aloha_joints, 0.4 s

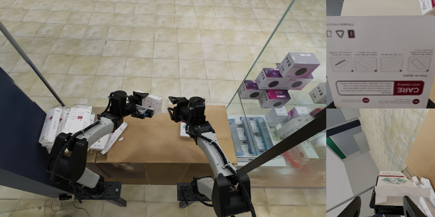R joints 12 68 45 0 -25 98, 356 -94 231, 73 59 -36, -46 4 -89, 56. L joints -19 89 50 14 26 81, 398 25 179, 63 -68 -38, -50 3 -87, 81. Camera -129 -47 943, 54 -1 -84, 1 -100 2
[-0.336, 1.548, 0.873, 0.238, 0.451, 1.416, 0.86, 0.204, 1.183, 0.786, -0.004, -0.441, 1.718, 0.60]

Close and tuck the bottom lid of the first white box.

[-0.333, 1.545, 0.875, 0.245, 0.429, 1.408, 0.84, 0.198, 1.183, 0.756, -0.016, -0.457, 1.686, 0.61]
